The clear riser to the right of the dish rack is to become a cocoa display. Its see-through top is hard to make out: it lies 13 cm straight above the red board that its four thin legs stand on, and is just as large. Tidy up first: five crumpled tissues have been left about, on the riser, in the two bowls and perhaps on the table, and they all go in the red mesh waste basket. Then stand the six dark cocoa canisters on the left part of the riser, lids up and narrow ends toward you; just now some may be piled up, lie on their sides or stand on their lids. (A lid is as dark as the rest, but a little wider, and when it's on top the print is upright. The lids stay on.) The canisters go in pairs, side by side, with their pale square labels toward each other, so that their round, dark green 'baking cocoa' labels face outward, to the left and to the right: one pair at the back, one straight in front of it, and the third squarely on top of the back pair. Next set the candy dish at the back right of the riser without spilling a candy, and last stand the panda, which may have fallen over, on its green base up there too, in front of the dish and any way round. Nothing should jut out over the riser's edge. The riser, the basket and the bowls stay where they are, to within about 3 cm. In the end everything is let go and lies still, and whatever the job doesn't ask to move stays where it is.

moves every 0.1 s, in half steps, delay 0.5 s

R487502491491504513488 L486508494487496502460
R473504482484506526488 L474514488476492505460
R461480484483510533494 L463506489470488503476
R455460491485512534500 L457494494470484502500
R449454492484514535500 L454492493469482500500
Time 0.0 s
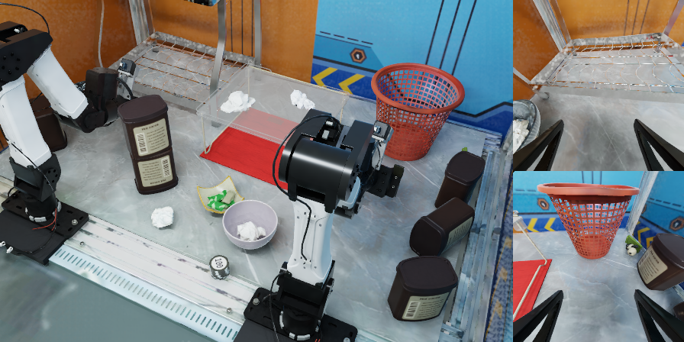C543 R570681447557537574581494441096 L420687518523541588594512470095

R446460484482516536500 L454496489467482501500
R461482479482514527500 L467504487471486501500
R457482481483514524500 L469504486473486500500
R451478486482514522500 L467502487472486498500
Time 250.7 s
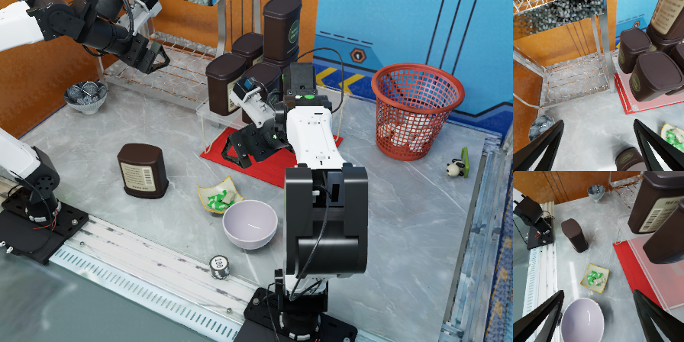C543 R491656433440564548566506575094 L441634486541562566576516438094

R420496528518462514500 L434506492481488498500
R418498529518462514500 L437504491483486497500
R416496528519464515500 L444502490485488496500
R415500526517464516500 L445502492485486496500
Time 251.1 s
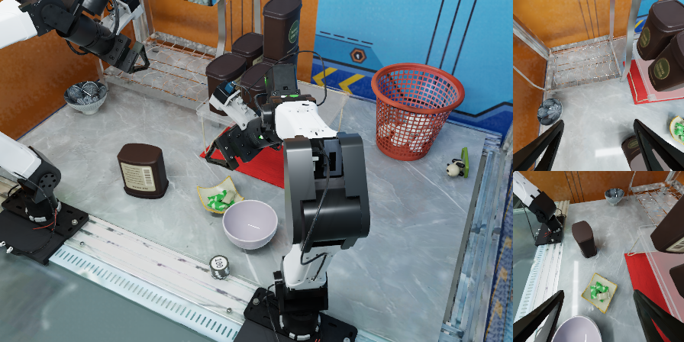C543 R482661437431561539552505585094 L429639489533571562581513443094

R435494518513474514500 L461498488489492496500
R446494513511480513500 L469496486491494495500
R452492510510482511500 L473498486491494495500
R450498511507482510500 L468498489492492497500
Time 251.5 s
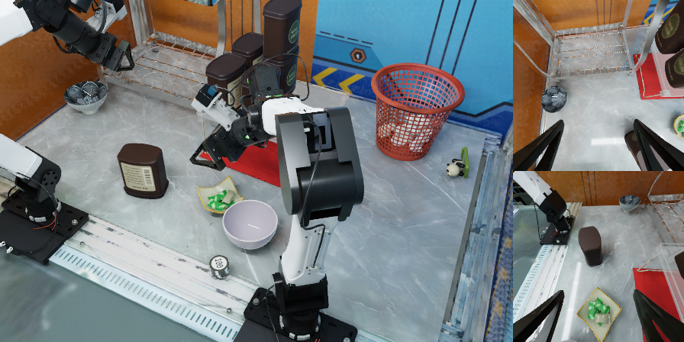C543 R471664441424557530538503592094 L419641491527577558586508450094

R454502507504484509500 L472498489494494496500
R464498504504488507500 L481498489495496498500
R469496500504490507500 L483498488495496498500
R470496499501490506500 L483496488495496498500
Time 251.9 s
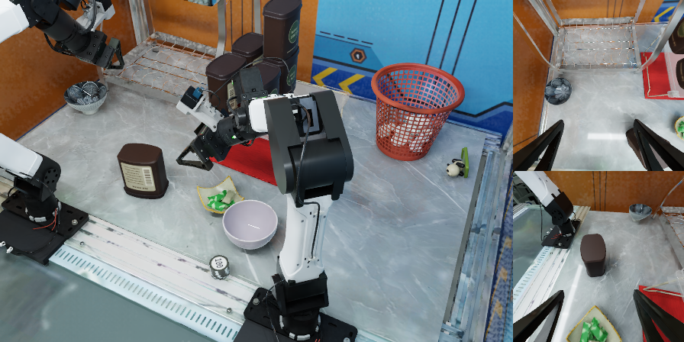C543 R463667445419553524528500596094 L413642492524579556590504456094

R472502498501490506500 L479496490495494498500
R471506496498490505500 L480494492496494497500
R473506495496492506500 L480496492496496497500
R475504494495492504500 L482496491
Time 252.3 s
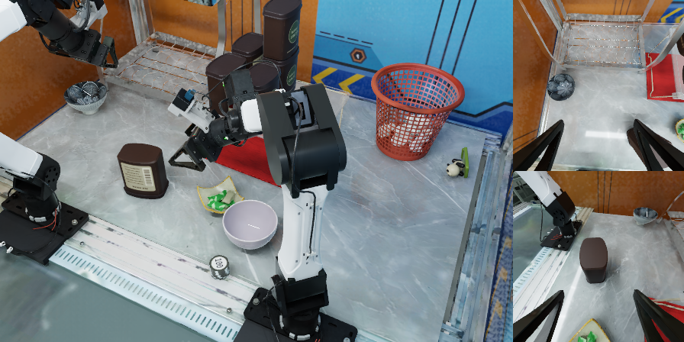C543 R458669446417552521524498597094 L410643492522580555592502460094

R479500494495494504500 L488496488
R482496495495494504500 L494496487
R484494495498494505500 L496496487
R485494496498494505500 L496496487
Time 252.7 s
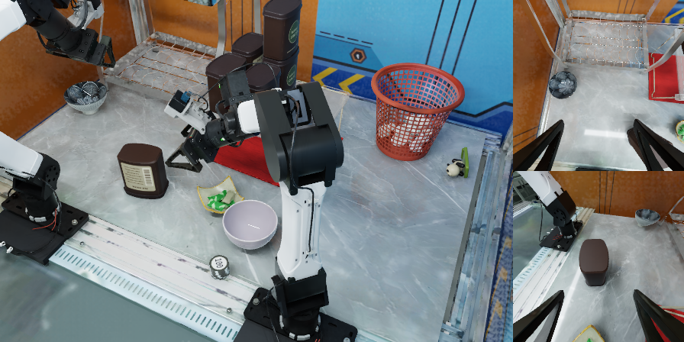C543 R456670447417551520522498597094 L408643493521581555593501463094

R484494495498494505500 L494496487
R486496494495494504500 L494496487
R486496494495494504500 L494496487
R486496494495494504500 L494496487
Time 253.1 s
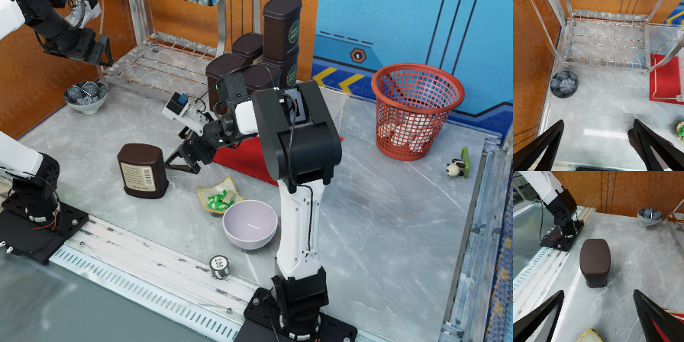C543 R455671446417552519522498598094 L406643493521581555593500464094

R486496494495494504500 L494496487
R486496494495494504500 L494494487
R486496494495494504500 L497494490
R488498493495496504500 L498492492
R492498493 L500494496
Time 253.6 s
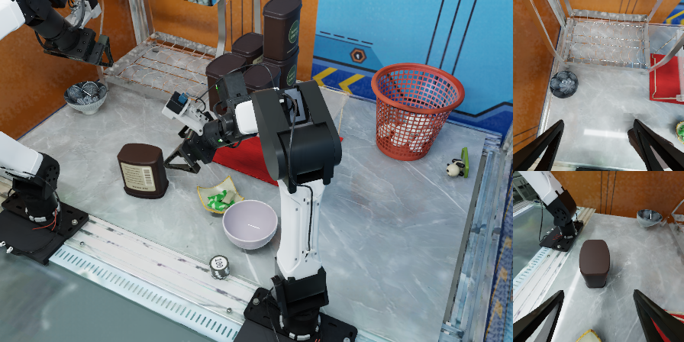C543 R455671447416551520522497598094 L406643493521581555593500463094

R496498495 L498494496
L498494496
L499494498
L499494498
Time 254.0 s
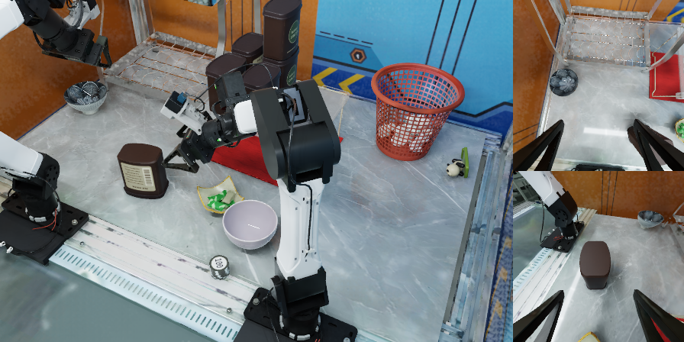C543 R454671447416550518520498598094 L406643492521582553593500463094

L499494498
L499494498
L499494498
L499494498
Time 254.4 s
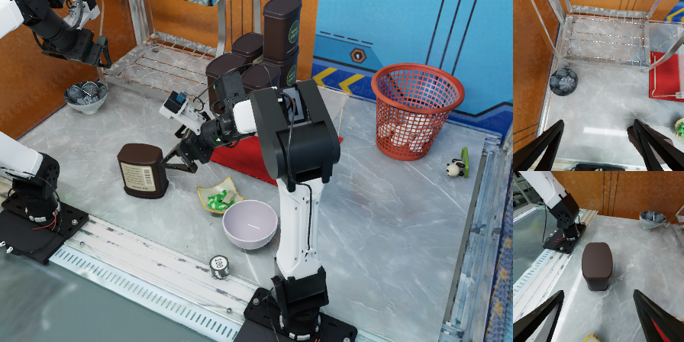C543 R453671446415550517520500598094 L406643492521582553593500463094

L499496498
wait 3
R486510507503500501500
R469520513505502502500
R454532516
R449538518
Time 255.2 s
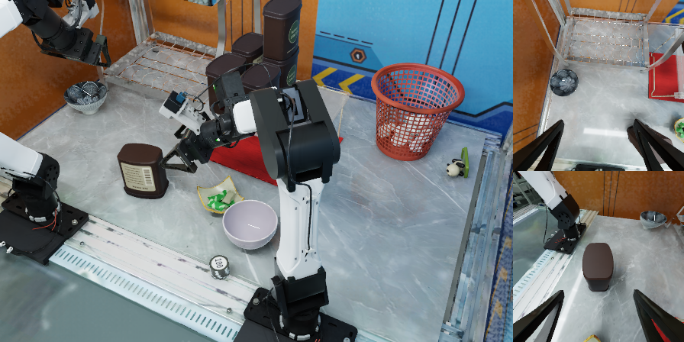C543 R453671446415550517520500598094 L406642492522581554593500463094

R452540521504506498500
R460536524503508496500
R470526526504508498500
R477516527505508497500
R481512525505508497500
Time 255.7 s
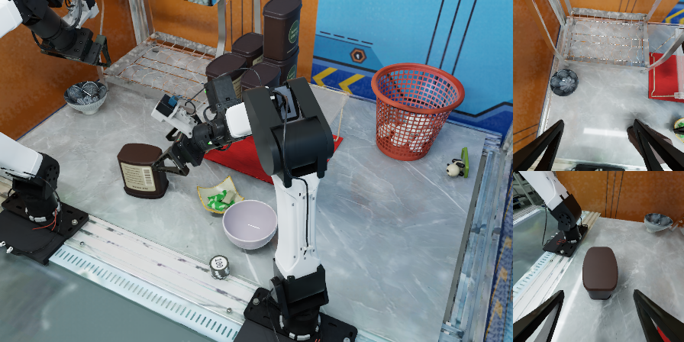C543 R447673446414548515517500599094 L406642492522581554593500463094

R484512521505508497500
R485514519505508497500
R493510517505508497500
R493510517505506496500
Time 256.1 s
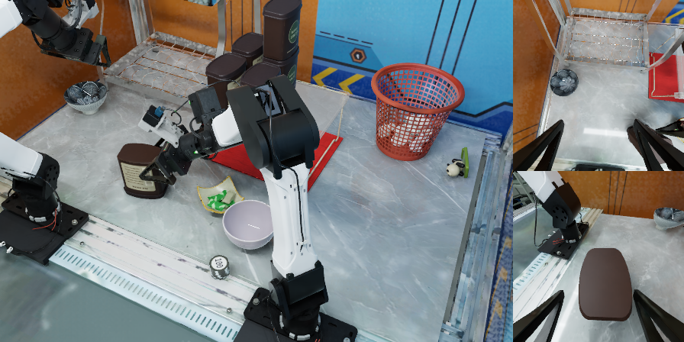C543 R440680446414549513516502599094 L406642492522581554593500463094

R495510516503506496500
R492514515503506496500
R493516512503506496500
R495512513503506496500
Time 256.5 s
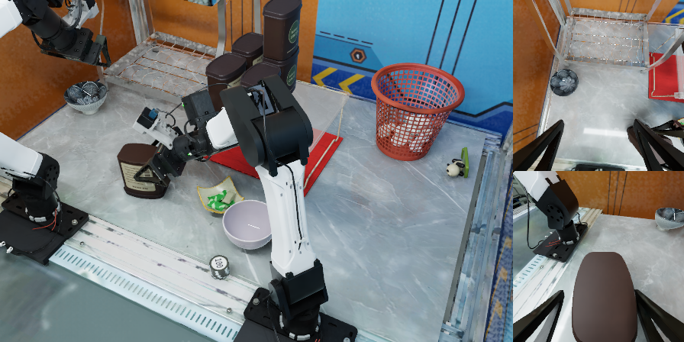C543 R437682447414548514517501599094 L406642492522581554593500463094

R500506513503506496500
R503502514505506496500
R503502514505506496500
R503502514505506496500
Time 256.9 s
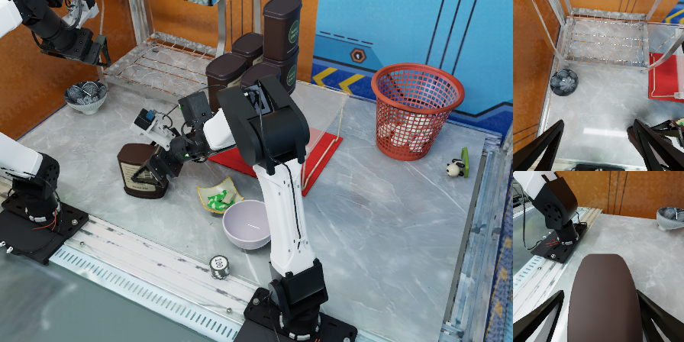C543 R435683447414548514516501599094 L406642492522581554593500463094

R503504512503506496500
R503504512503506496500
R503504512503506496500
R503504512503506496500
R503504512505506496500
R503504512503504496500
R502502508
R501502506
R503504505
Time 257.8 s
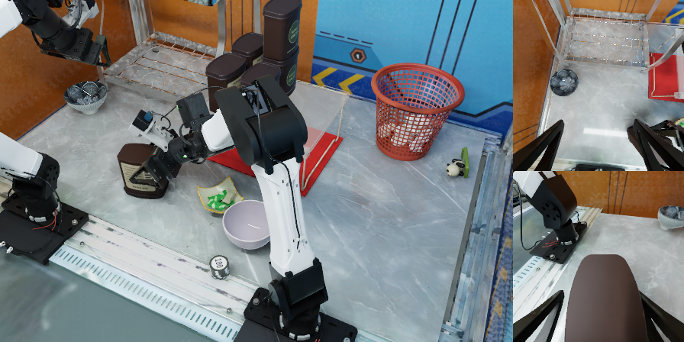C543 R435684448414549514517502599094 L406642492522581554593500463094

R502504504
R502504504
R502504504
R504504503
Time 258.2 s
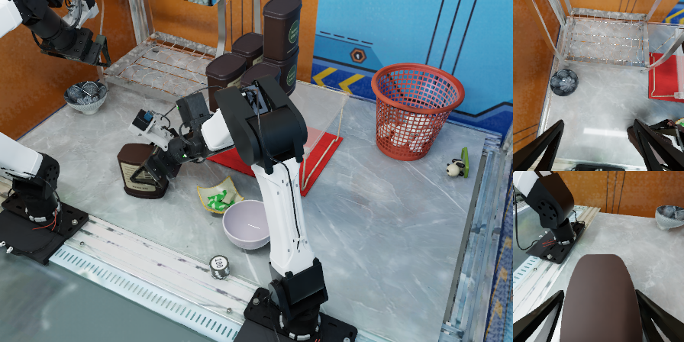C543 R435684449414549515518501598094 L406642492522581554593500463094

R502504504
R502504504
R504504503
R504504503
R503502501
R503502501
R503504501
R501502502502500499460
R501500502500500500460
R501500502500500500460
R502500499500500500460
R502500499500500500460
R502500499500500500460
R504476498501500497490
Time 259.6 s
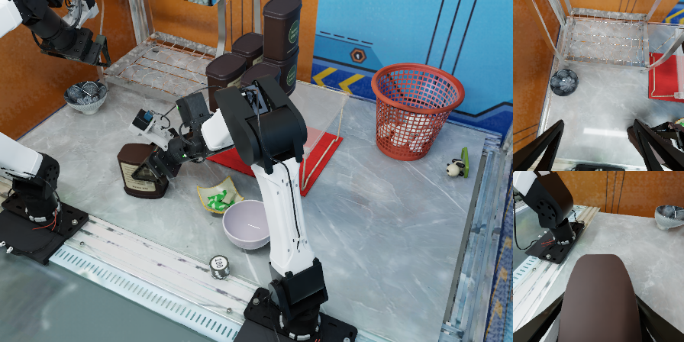C543 R435684449415549516518500598071 L406642492522581554593500463094

R505452497502498495490
R506424495514496484490
R509396491526494476490
R506388486540490472490
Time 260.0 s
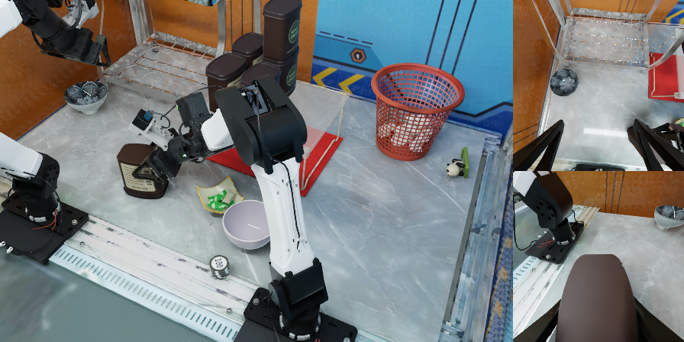C543 R435684449415549516519500598067 L406642492522581554593500463094

R502390486546486471490
R506420481544484467490
R512446479540484463490
R515462477536484460490
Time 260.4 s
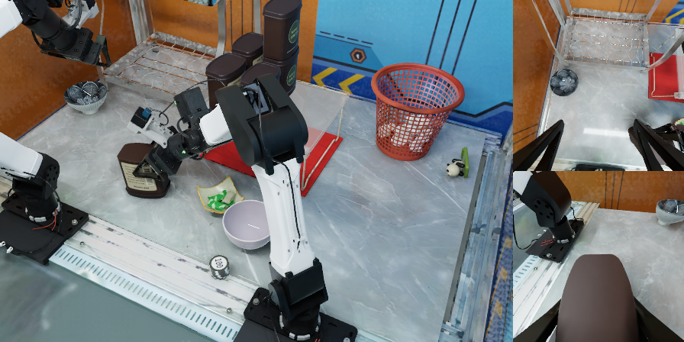C543 R436682449418555515519501598067 L406642492522581554593500463094

R516462479537482462490
R515454481538480464490
R514450484539478465490
R514448484540476467490
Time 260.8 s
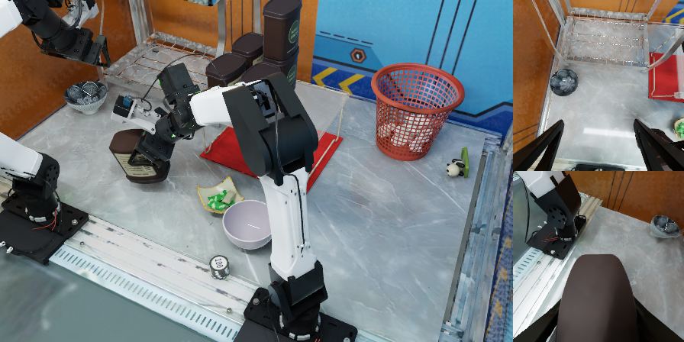C543 R435672446427565520511483598067 L406642492522581554593500463094

R514450484540474467490
R514454484537472466490
R514454487535472467490
R514454488535472467490
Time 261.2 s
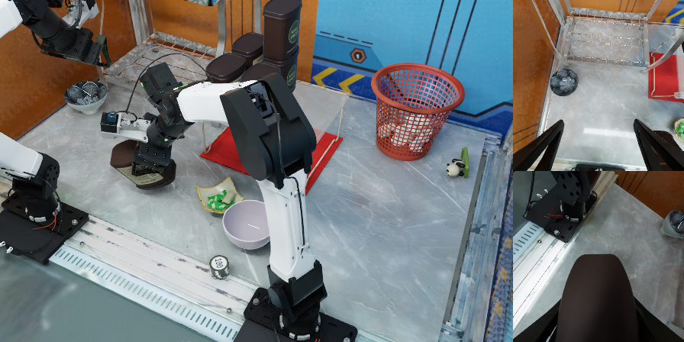C543 R436674441441578521497472596067 L406642492522581554593500463094

R516462488532472466490
R518466487532470464490
R518470487531470463490
R517472489529468464490
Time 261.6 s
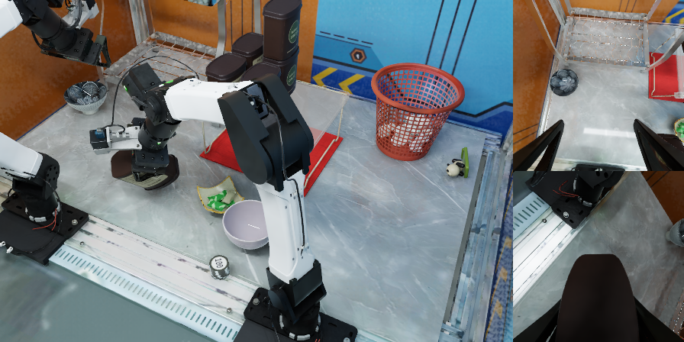C543 R437674437454586523478464591067 L406642492522581554593500463094

R517476489528468462490
R517482489526468463490
R518488491527468460490
R518492491524468459490
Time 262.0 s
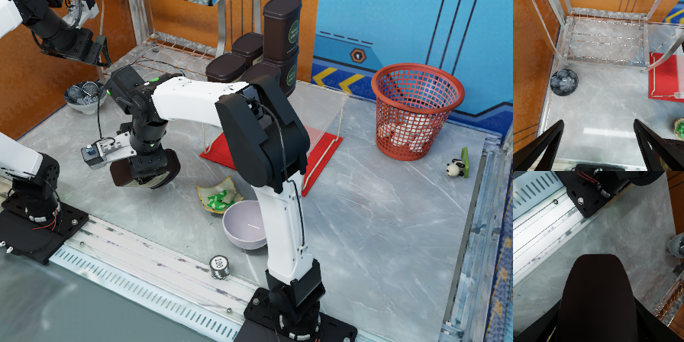C543 R438673433466590527459460582067 L406642492522581554593500463094

R519490493526468458490
R520488495526468458490
R520488495526468458490
R519490497526468458490
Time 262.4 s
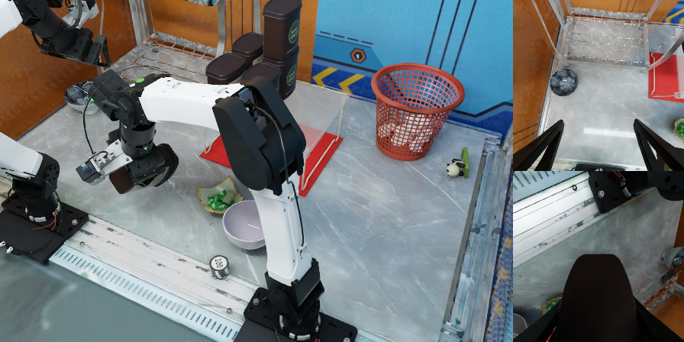C543 R439672429477592532440461569067 L406642492522581554593500463094

R520494499526468458490
R520498499526468458490
R521502501526468458490
R521516501526470458490
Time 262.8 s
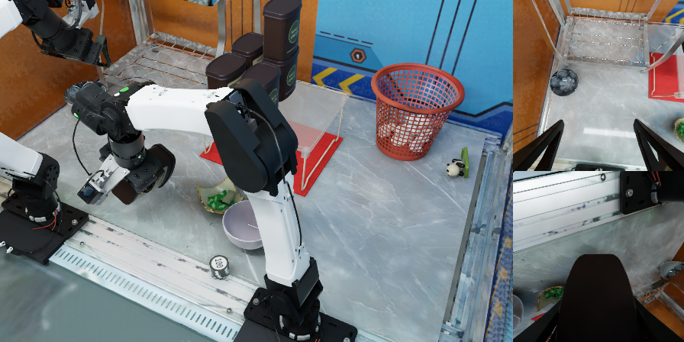C543 R439673425488592537423468555067 L406642492522581554593500463094

R522530500524472457490
R520548504522476463490
R517550507519482471490
R517534512516488479490
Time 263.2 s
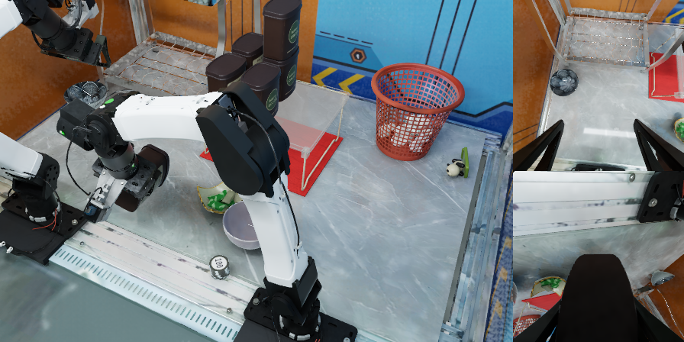C543 R439675423496590543411477539067 L406642492522581554593500463094

R514524515515492486490
R514518515513496489490
R515514513513498489490
R521516510510498488490
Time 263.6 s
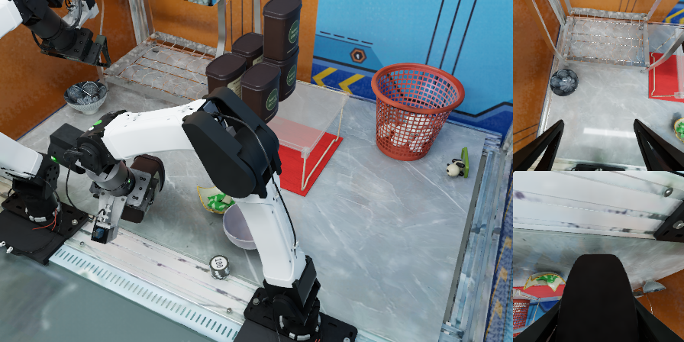C543 R439682420503587549404490525067 L406642492522581554593500463094

R522514509509498487490
R524508508509498487490
R523506506507498488490
R526506503505498487490
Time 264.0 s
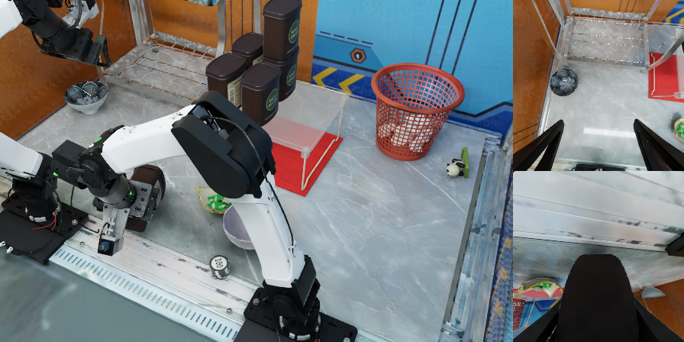C543 R439688420504586550403492522067 L406642492522581554593500463094

R526502503505498487490
R527504500504496485490
R528508498501496484490
R528508498502496486490
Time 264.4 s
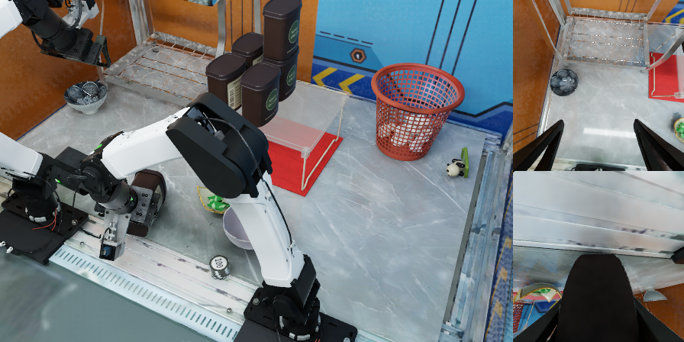C543 R439691420505586550403493521067 L406642492522581554593500463094

R526506498502496486490
R526506498502496486490
R526506498500498487490
R526506498500498487490
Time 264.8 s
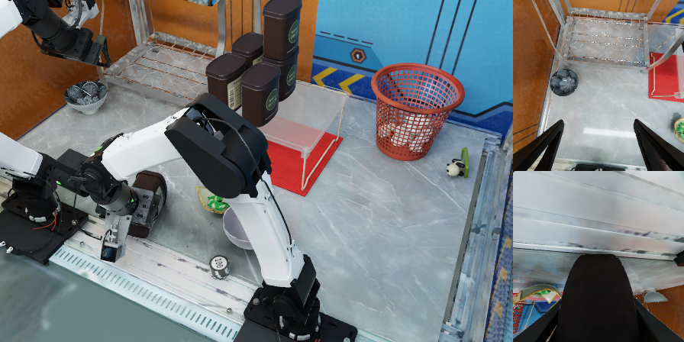C543 R439692420505586550403494521067 L406642492522581554593500463094

R526506498500498487490
R526506498500498487490
R526506498500498487490
R524506499500498487490
R521506498501498488490
R519504497499498489490
R517504498500500491490
R514504497498500492490
R514504497499500494490
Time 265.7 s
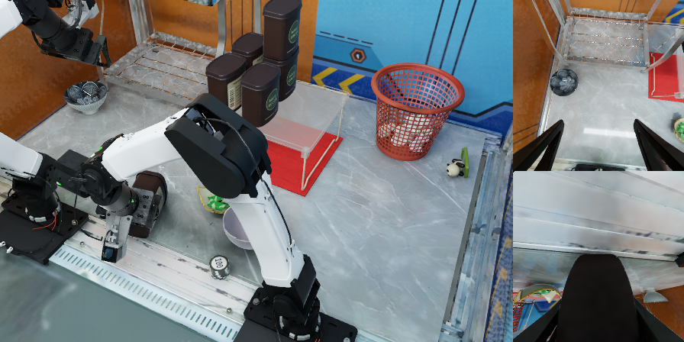C543 R440692420506586551402495521067 L406642492522581554593500463094

R514504497499500494490
R514504497499500494490
R513504498499500494490
R513504498499500494490
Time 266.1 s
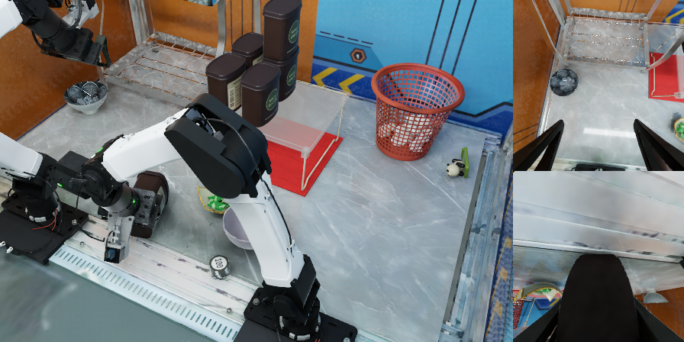C543 R441692420507586551402496520067 L406642492522581554593500463094

R512502497
R513502498
R513502498
R512504497499500494490
R512504497499500494490
R513502498
R513502498
R507502496498500496525 L504502494497496499500
R503502496499498498525 L505504487495496498500
R503502496499498498522 L508506480492494497500
R503502496 L509506478491494495500
R509486482497500495500 L512508474490494494500
R516468470496502491500 L511508472488492495500
R510442457495504494500 L512508470488492495500
R499416453 L512510470487492495500
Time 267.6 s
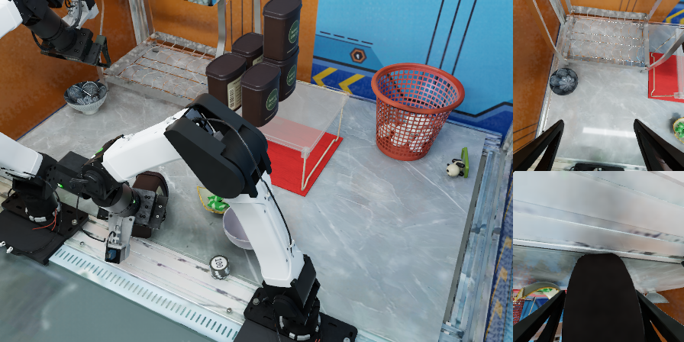C543 R441693420508586551402497520090 L406643491522582553593498464094

R497408457500506504500 L509508473489494496500
R507404459497516517500 L512508470487494497500
R519406462494526528500 L515510466487494495500
R541418475488534535500 L516510461485494496500
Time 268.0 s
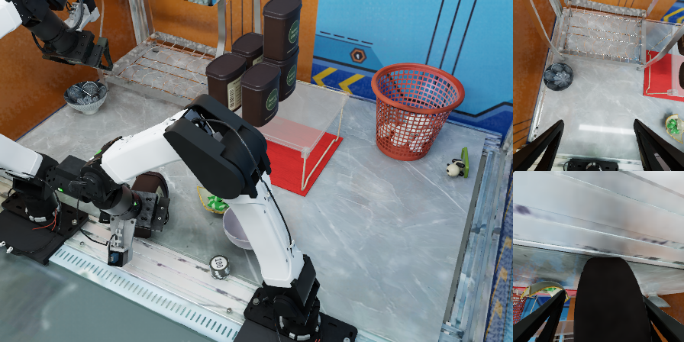C543 R443692417512586549402503519090 L408644487523584549594494466094

R552432483486538540500 L515510459485492496500
R570454492485542538500 L517512458485492496500
R585474501483546533500 L515512459485492496500
R585486505484546530500 L512512461484492499500
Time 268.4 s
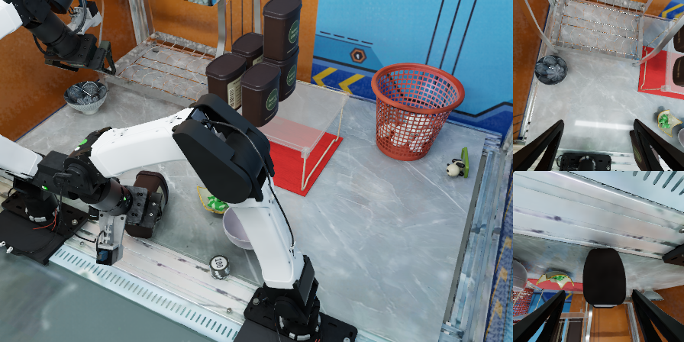C543 R442680411511587549403499523090 L411645483525586545594490467094

R583488506485546532500 L512512461482492500500
R579490506487546533500 L514512460483492502500
R575490508488546535500 L514512460485492501500
R569490509491546536500 L515512462486494503500
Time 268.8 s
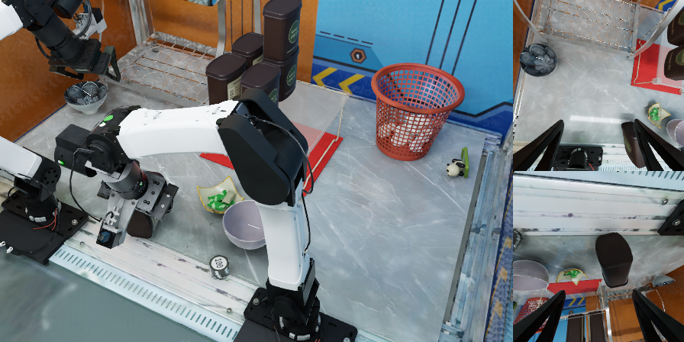C543 R450672410504589545408485537090 L414646478527587540594485468094

R565492510493546535500 L511512463486494503500
R561494510494546534500 L511512463484494503500
R557496512496546533500 L511514463485494505500
R555496513498548532500 L513514463485494505500
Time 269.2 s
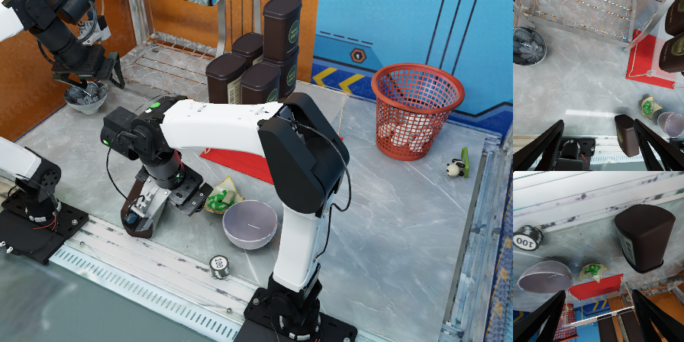C543 R466671413505592539422479559090 L417647471529590533593481470094

R554494514498548532500 L513514463486494507500
R552494515501548533500 L511512463486494507500
R550494516502546532500 L511512463487494509500
R550494516504546531500 L512512465487494509500
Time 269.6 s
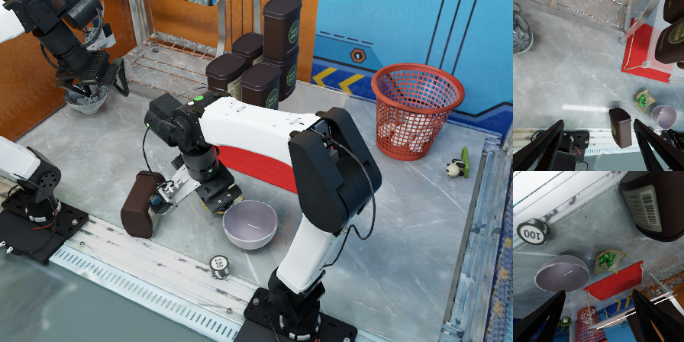C543 R480671415504593536441473576090 L421648466530592527593479470094

R546494517506546530500 L512510465489496510500
R545492520506546530500 L510510466489496510500
R545494520509546531500 L512508465491496509500
R546492522511546530500 L511508468492494511500
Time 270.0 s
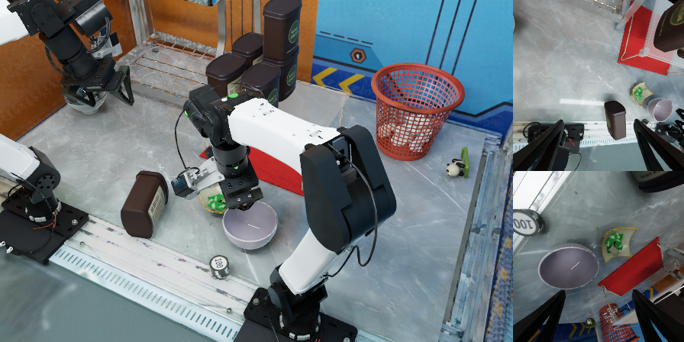C543 R493671418504594534465469589090 L424650459529594520593477471094

R546492522512546530500 L513508467492494511500
R546490526514546529500 L512506470494494510500
R547490528516546528500 L512504470494494510500
R548492530519546529500 L514504469496494511500
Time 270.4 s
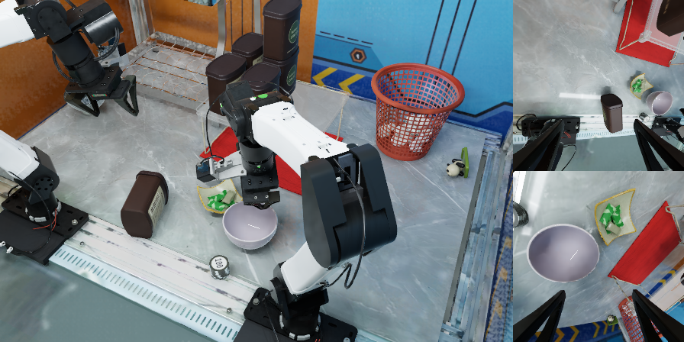C543 R504672420505594534492466594090 L427652453527595513593478471094

R550490529520546528500 L514504469496494511500
R552488533522544527500 L514504469497494513500
R553486536524544526500 L513504471497492513500
R557486539526544525500 L515504471499492512500
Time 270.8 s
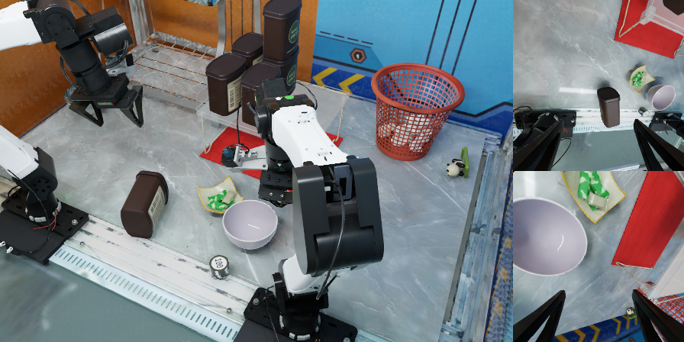C543 R515672422506593535519464591090 L430654447523597508593480470094

R560488540526544525500 L513506471499492512500
R565490542526544525500 L513506471499490512500
R570490543528544524500 L514506473501490511500
R574488546531542523500 L514508473501490511500
